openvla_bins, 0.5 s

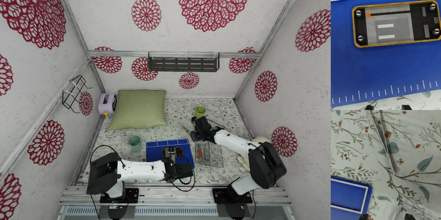R 192 167 901, -18 20 96, 95 -23 22, 33. L 26 320 770, 3 19 98, 100 5 -4, 28. Camera 868, 2 -66 -75

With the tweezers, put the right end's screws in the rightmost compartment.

111 101 158 131 112 106 94 128 128 128 128 128 128 78
